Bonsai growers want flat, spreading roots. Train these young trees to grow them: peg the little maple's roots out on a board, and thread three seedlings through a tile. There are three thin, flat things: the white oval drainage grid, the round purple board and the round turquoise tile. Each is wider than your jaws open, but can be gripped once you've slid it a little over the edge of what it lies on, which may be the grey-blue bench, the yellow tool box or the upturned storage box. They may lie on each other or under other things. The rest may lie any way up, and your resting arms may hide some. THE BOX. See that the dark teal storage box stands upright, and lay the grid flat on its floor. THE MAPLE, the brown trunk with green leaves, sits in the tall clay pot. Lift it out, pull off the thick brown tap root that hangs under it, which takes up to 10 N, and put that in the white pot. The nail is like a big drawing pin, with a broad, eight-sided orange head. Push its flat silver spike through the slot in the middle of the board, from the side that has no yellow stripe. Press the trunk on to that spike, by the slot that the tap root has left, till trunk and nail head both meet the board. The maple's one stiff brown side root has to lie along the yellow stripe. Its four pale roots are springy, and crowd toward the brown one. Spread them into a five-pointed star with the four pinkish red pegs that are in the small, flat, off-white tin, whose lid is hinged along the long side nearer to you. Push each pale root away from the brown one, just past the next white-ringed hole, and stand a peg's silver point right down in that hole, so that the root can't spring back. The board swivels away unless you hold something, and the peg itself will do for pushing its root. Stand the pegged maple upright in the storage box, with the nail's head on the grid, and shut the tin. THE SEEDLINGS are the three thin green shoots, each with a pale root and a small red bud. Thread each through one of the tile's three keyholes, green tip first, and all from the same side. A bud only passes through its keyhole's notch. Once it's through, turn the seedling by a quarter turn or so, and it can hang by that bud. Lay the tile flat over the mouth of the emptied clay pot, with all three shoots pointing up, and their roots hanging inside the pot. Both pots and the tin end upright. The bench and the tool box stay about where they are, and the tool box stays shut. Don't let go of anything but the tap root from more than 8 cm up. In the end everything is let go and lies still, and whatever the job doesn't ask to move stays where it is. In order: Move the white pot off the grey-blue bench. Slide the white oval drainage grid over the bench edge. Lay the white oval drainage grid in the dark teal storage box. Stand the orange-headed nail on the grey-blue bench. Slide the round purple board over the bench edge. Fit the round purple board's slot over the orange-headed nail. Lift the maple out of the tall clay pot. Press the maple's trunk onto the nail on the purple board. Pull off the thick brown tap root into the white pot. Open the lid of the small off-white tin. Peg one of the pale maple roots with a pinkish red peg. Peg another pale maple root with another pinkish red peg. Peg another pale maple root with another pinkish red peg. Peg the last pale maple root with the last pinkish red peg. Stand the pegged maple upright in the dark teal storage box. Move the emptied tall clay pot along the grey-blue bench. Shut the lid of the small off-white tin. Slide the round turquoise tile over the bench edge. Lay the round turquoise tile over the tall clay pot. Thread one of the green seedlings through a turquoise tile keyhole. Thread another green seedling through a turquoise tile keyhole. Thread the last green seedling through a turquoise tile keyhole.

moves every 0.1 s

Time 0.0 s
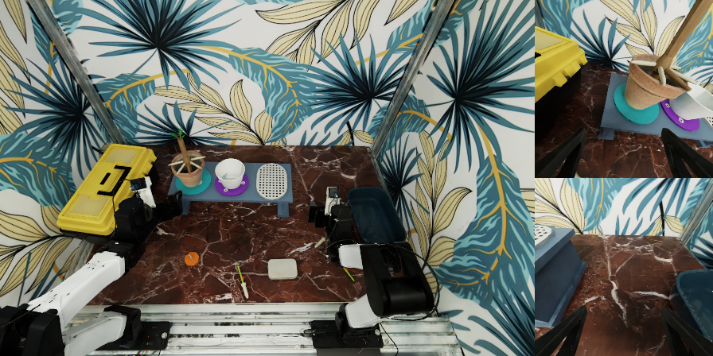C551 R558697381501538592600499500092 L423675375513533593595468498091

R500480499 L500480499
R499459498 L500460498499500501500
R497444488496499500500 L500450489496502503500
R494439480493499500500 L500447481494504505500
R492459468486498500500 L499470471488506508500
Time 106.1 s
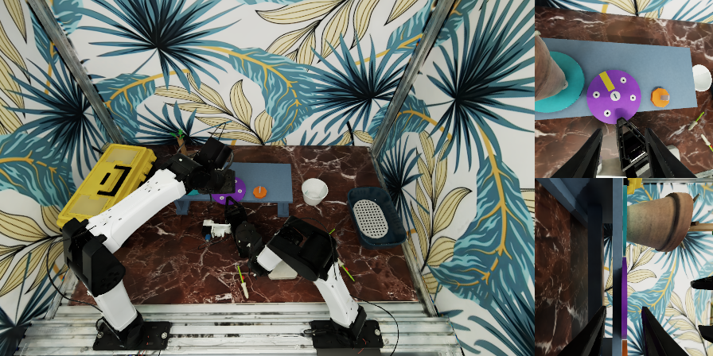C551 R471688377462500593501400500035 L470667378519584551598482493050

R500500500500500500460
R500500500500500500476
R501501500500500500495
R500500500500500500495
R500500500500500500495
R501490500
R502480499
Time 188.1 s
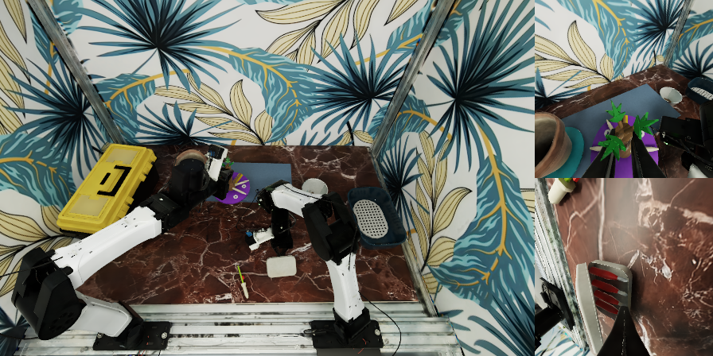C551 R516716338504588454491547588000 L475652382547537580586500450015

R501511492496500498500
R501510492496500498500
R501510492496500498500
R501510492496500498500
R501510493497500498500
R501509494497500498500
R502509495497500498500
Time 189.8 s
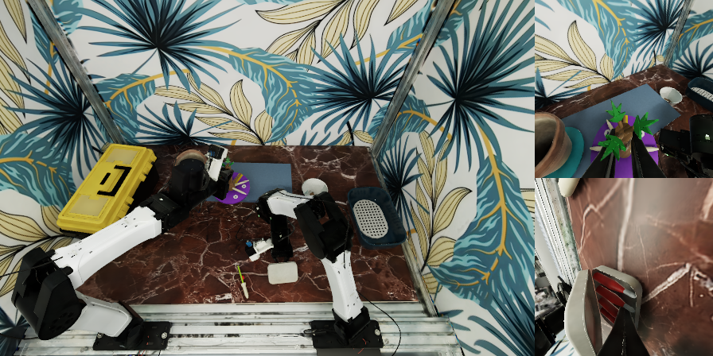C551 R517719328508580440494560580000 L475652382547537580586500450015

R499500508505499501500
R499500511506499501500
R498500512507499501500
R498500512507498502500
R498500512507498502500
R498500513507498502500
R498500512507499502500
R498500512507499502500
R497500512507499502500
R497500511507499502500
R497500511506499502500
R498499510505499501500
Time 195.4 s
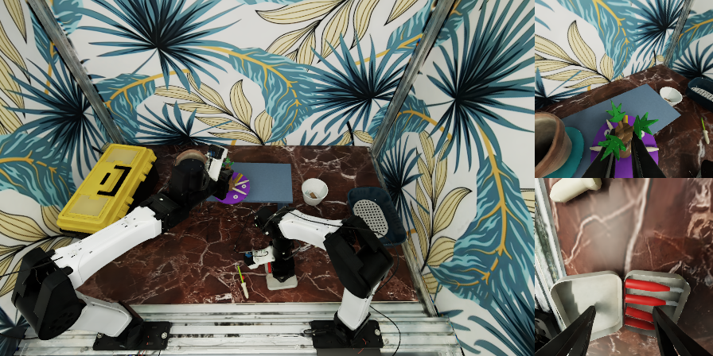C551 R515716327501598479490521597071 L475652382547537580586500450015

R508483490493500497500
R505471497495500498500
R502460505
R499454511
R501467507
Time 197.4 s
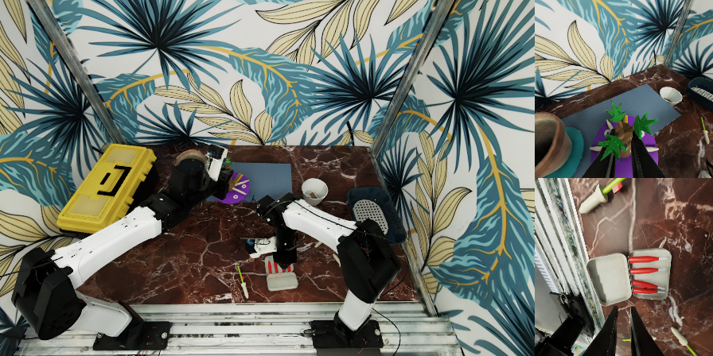C551 R518703326502597475509525596017 L475652382547537580586500450015

R499506504507529499500
R498506505507530499500
R498506505508530499500
R498506506508530499500 L500498493501498498490
R499506506508530499500 L500497485503495495490
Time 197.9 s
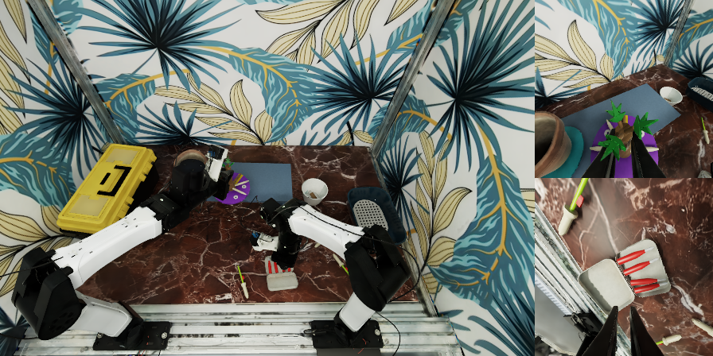C551 R518704326497598480541519589017 L475653381546537580587500450015

R499506507508530499500 L500497477505492492490
R499507508509531499500 L498490474507489489490
R499507509509531498500 L495482475511486485490
R499507509509530498500 L493479476512484483490
R499507509509530498500 L492485475512483482490
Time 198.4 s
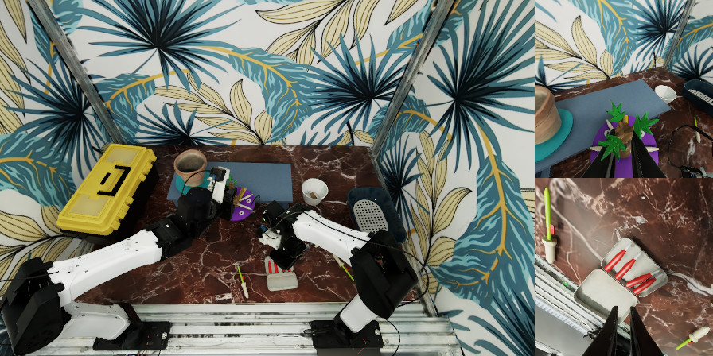C551 R519706327494599487570513570017 L478658368542530586590496457015

R500507509510530498500 L491489475512482482490
R499506509510530498500 L490493475512481481490
R499505509510530498500 L489494476512480481490
R499505509510529498500 L488494478511481481490
R499505509510526499500 L487495483510482482490
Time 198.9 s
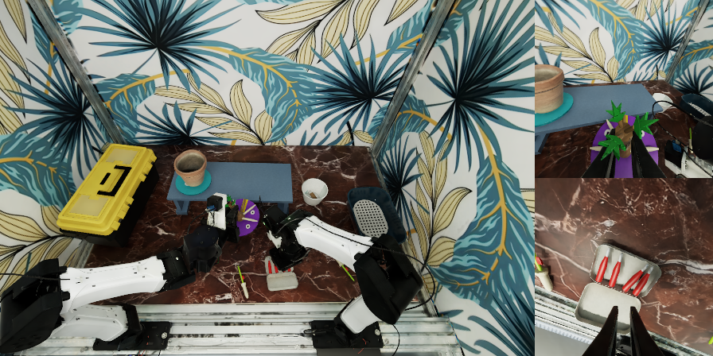C551 R520708327495600494590507544017 L479662355532515594594486470015

R499505508509522499500 L488498488508484485490
R499504509509520499500 L489501491506486488490
R499503508508517499500 L490501493505489490490
R500503508508515499500 L491501494505491491490
R500503507508512499500 L492502495504493492490
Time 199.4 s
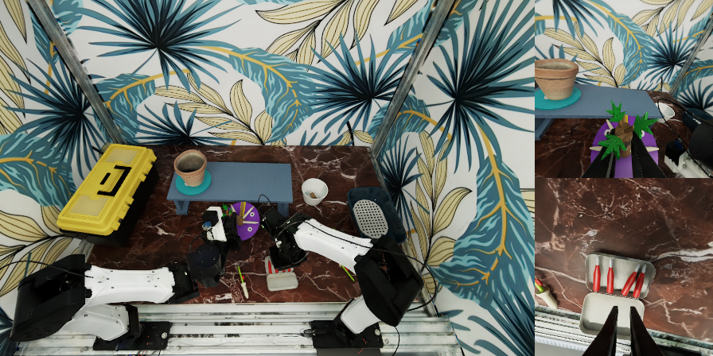C551 R519709327496600498597504525017 L477665351522505598595477480015

R500503507507511499500 L494503495503494494490
R500502507507509500500 L496502495502495495490
R500503507508515499500 L496500497501496497490
R501504507509520499500 L497500499501497499490
R501505507510525498500 L496501500
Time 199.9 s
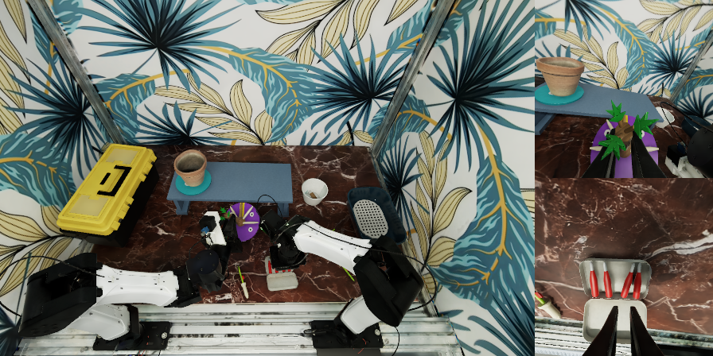C551 R520710327498600501600502510017 L476665350517502598595472484015

R501505509511528498500 L498502500
R501503509510521498500 L498503499
R501502509509514499500 L499504499
R501502508507508499500 L499504499
R501502507506505499500 L500503500
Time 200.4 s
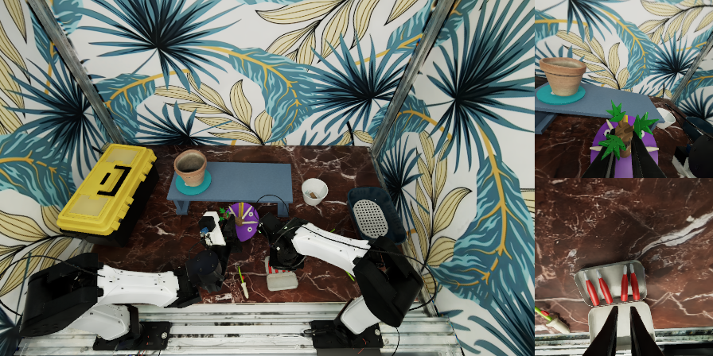C551 R520711328501600505600500491017 L476665349516501599595473485015

R501502506506503500500 L500502500
R501502506506502499500
R501501505505502500500
R500499505504501500500
R500499503
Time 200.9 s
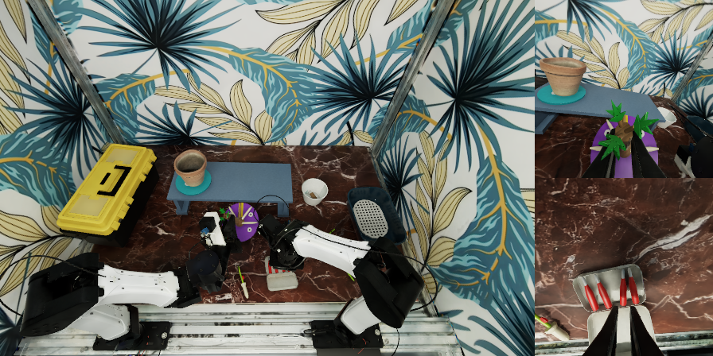C551 R520712329501600509599500488017 L476665349516502599595473485015

hold
hold
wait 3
R499505498
R498510498
R497513498
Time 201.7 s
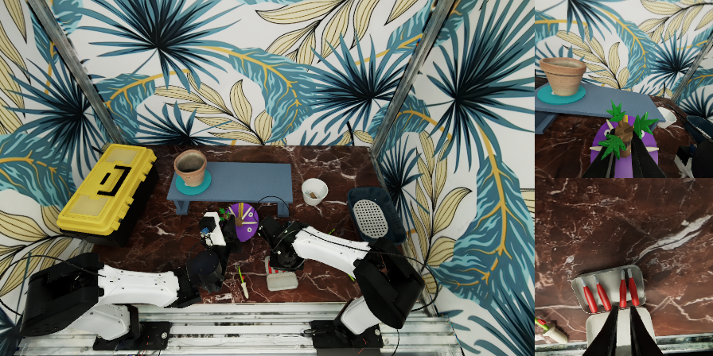C551 R520713329502599510599500489017 L476665349516502599595473485015

R497510500
R497511501
R498512501
R500513500
R500513500
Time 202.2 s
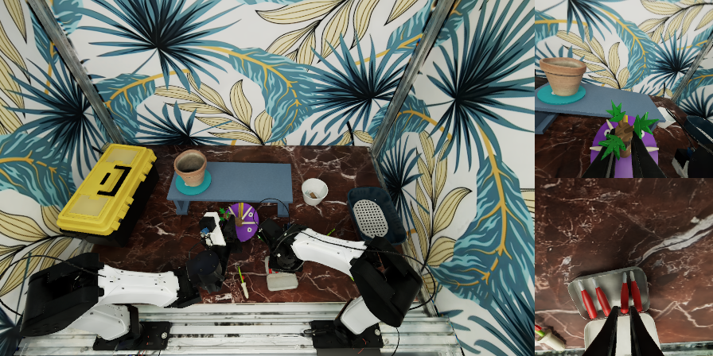C551 R520715329501599511599500489017 L476665349516502599595473485015

R500513500
R500512500
R500510500
R500507500
R500506500
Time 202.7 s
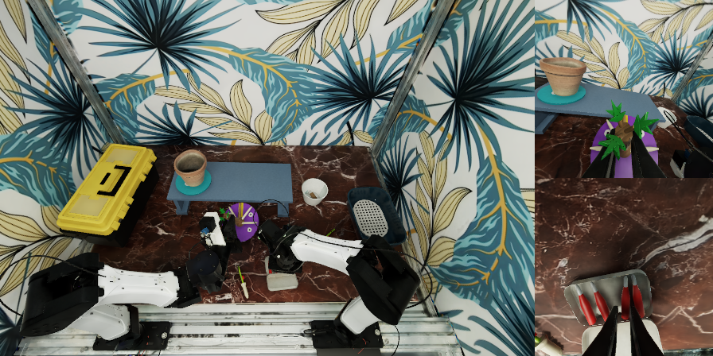C551 R519717329500599511599501489017 L476665349516502599595473485015

R501506499
R501506499
R501505499
R501503499
hold
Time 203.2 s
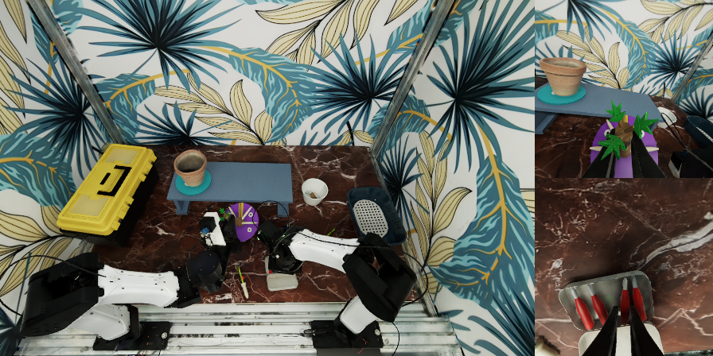C551 R519718329502599510599499489017 L476665349516502599595473485015

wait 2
R500500500500499500484
R500500500500499500484
R500500500500499500492
R500500500500499500492
R500500500500499500492
R500485500
R500471500
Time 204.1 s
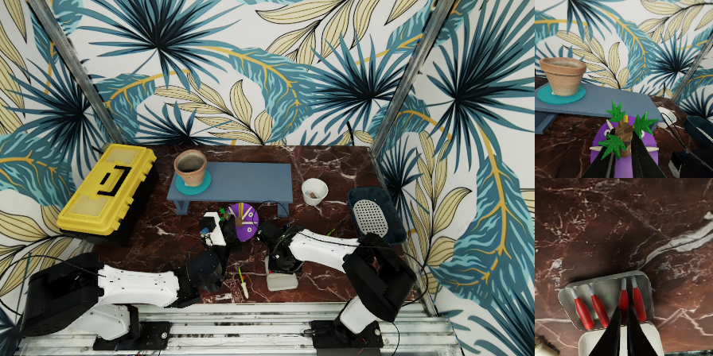C551 R520718328502600509599499489009 L476665349516502599595473485015

R499461500499501502492
R499454500498503505492
R501457496495505506492
R503461491492506506492
R502457489489509509492
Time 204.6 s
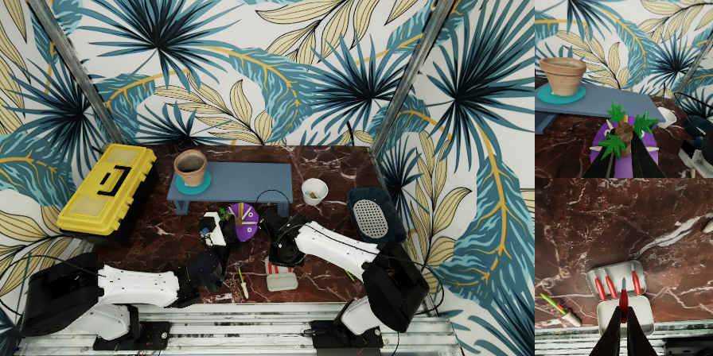C551 R519705329498600506599503485009 L476665349516502599595473485015

R500451489486511511492
R496446491484513514492
R494445490483514516492
R492449489481514516492
R490452488480514516492
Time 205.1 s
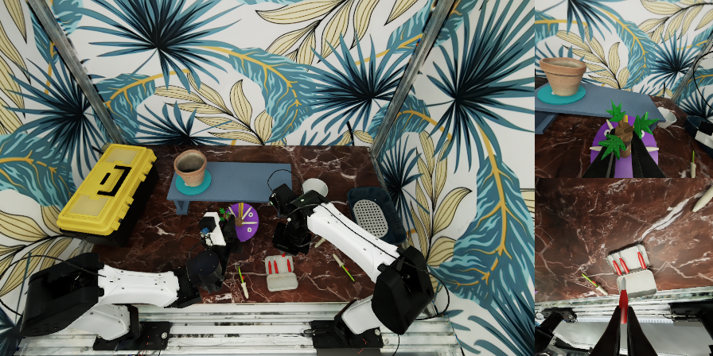C551 R517687330481598493593516468009 L476665349516502599595473485015

R487456490479514516492
R484460492478514516492
R482463495478514516492
R479463497479515517492
R477465500479515517492
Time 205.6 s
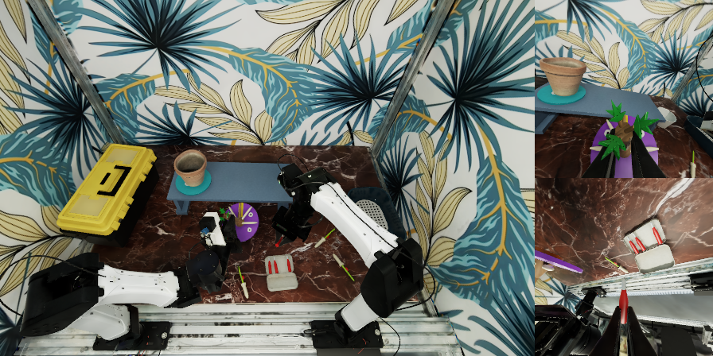C551 R512675332462590478582522448009 L476665349516502599595473485015

R475466502479516518492
R473469506479516518492
R471471508479516519492
R469473512480516519492
R467474514480516519492
